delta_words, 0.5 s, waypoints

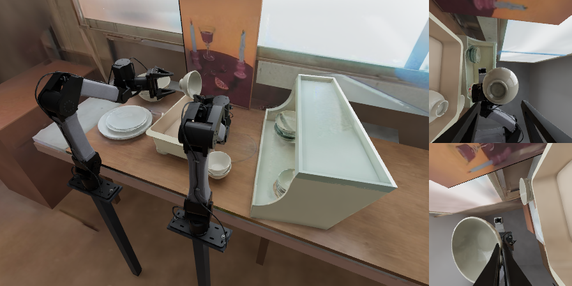R -81 602 923, -58 -8 81, -24 97 -7, 6. L -179 554 958, 100 -1 2, -2 -100 6, 70. Camera 850, -1 68 73, 100 1 0

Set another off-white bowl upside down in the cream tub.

R left 8 up 18 near 8 tipaway 6 ccw 2 tipright 1 close 6 L left 8 up 12 tipright 5 open 1
